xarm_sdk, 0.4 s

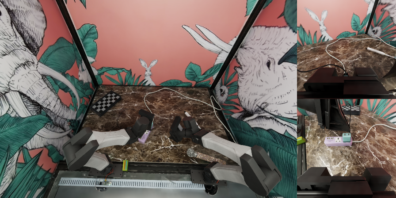R 223 -96 58, 31 69 -65, 91 -42 -2, 36. L 297 56 108, 85 -38 -37, -40 -92 1, 12. Camera -134 48 852, 65 4 -76, 7 -100 1
right.set_servo_cartesian([223.4, -96.4, 57.9, -178.5, -49.2, 63.8])
right.set_gripper_position(417)
left.set_servo_cartesian([296.9, 56.1, 108.2, 177.9, -68.3, -21.6])
left.set_gripper_position(134)

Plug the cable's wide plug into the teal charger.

right.set_servo_cartesian([223.4, -96.5, 57.9, -178.5, -49.2, 63.7])
right.set_gripper_position(410)
left.set_servo_cartesian([296.8, 55.2, 101.6, 178.6, -68.6, -22.2])
left.set_gripper_position(0)
